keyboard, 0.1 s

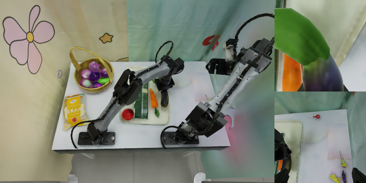R 384 570 454, -8 79 61, 100 9 1, 93. L 174 825 480, 4 100 1, 96 -4 26, 40. Camera 902, 2 87 49, 100 -2 0

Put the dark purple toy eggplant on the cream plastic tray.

L> x7
